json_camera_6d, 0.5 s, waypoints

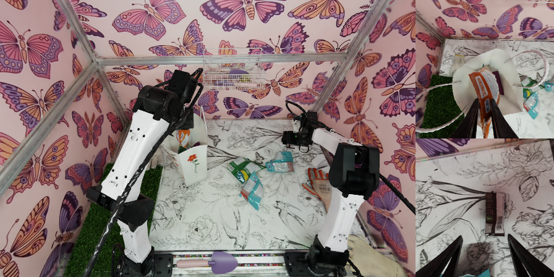R 440 12 940, 1 15 99, 99 11 -3, 76. L -100 -56 625, -6 7 100, 100 -3 7, 21. Camera 798, -1 -64 -77
{"right": {"position": [0.440, 0.012, 0.940], "rotation": [0.114, -0.982, 0.152, 0.993, 0.111, -0.028], "gripper": 0.076}, "left": {"position": [-0.100, -0.056, 0.625], "rotation": [-0.039, -0.997, 0.070, 0.997, -0.034, 0.066], "gripper": 0.021}}

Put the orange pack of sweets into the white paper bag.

{"right": {"position": [0.464, -0.003, 0.958], "rotation": [0.089, -0.995, 0.053, 0.994, 0.086, -0.068], "gripper": 0.076}, "left": {"position": [-0.107, -0.033, 0.685], "rotation": [-0.126, -0.972, 0.198, 0.980, -0.090, 0.179], "gripper": 0.016}}
